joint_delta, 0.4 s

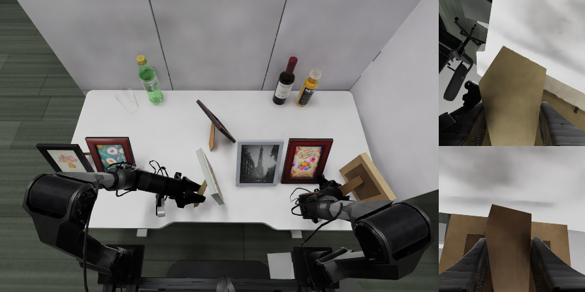R joints 24 96 -17 -80 56 -23, 221 -402 72, 32 -73 -60, 90 43 -4, 34. L joints -14 101 -30 -86 59 -60, 198 70 95, -4 -87 -49, 82 25 -52, 43. Camera 3 -5 848, 44 2 -90, 3 -100 -1

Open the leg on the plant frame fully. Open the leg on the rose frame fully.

R504511504499505498466 L500500500500500497457
